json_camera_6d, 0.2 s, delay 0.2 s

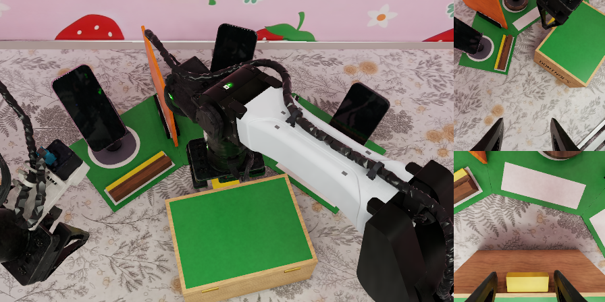R -6 38 756, -5 39 92, 97 -19 14, 62. L -203 96 584, 37 6 93, 77 54 -34, 51. Camera 759, 0 -53 -85
{"right": {"position": [-0.006, 0.038, 0.756], "rotation": [-0.225, -0.902, 0.369, 0.973, -0.188, 0.135], "gripper": 0.062}, "left": {"position": [-0.203, 0.096, 0.584], "rotation": [0.523, -0.839, -0.153, 0.767, 0.541, -0.345], "gripper": 0.051}}

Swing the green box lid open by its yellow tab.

{"right": {"position": [-0.004, 0.046, 0.765], "rotation": [-0.225, -0.898, 0.379, 0.974, -0.192, 0.122], "gripper": 0.062}, "left": {"position": [-0.203, 0.096, 0.584], "rotation": [0.523, -0.839, -0.152, 0.767, 0.541, -0.345], "gripper": 0.050}}
